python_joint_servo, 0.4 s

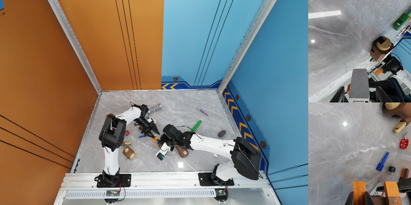R joints 55 87 51 -17 -10 -92, 195 24 81, 19 57 -80, 43 68 59, 16. L joints -24 116 82 -68 52 -23, 253 49 84, -44 -66 -61, 26 -74 62, 43. Camera -113 53 892, 63 0 -78, -1 -100 -2
right.servo_j([0.957, 1.512, 0.885, -0.296, -0.178, -1.610])
right.gripper.move(0.016)
left.servo_j([-0.421, 2.024, 1.426, -1.180, 0.903, -0.405])
left.gripper.move(0.043)

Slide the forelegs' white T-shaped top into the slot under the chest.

right.gripper.move(0.000)
left.servo_j([-0.424, 2.021, 1.399, -1.145, 0.922, -0.435])
left.gripper.move(0.042)
